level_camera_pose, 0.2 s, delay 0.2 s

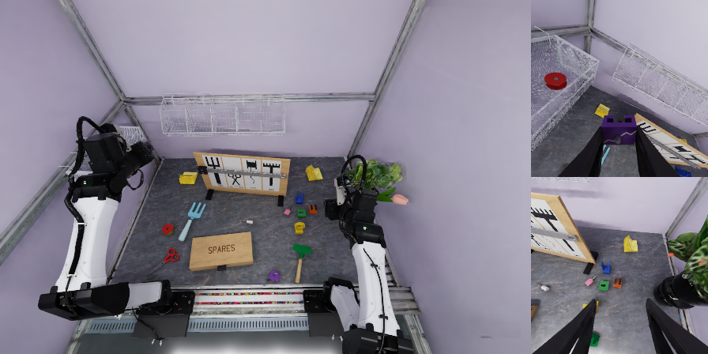R 249 651 418, -12 57 81, 99 1 15, 62. L -413 470 508, -11 38 92, 88 -38 27, 38. Camera 886, -1 77 63, 100 1 0
R562663355488557581599501515062 L397617377489538592588462527038

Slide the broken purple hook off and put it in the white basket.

R562663355487557581599501515062 L384612376489540591593472524035
